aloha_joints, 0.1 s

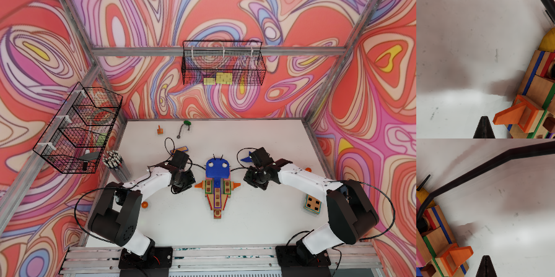R joints 29 90 55 -34 -4 56, 292 -128 64, 27 24 -93, -40 -85 -34, 0. L joints -23 90 50 -30 12 -45, 286 144 48, 22 -32 -92, 30 -88 38, 0. Camera -116 69 891, 63 -1 -78, -1 -100 0
[-0.404, 1.569, 0.864, -0.523, 0.209, -0.783, 0.00, 0.498, 1.577, 0.953, -0.585, -0.076, 0.981, 0.00]

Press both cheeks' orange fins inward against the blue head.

[-0.406, 1.578, 0.856, -0.517, 0.179, -0.802, 0.00, 0.508, 1.636, 0.919, -0.483, -0.102, 0.991, 0.00]
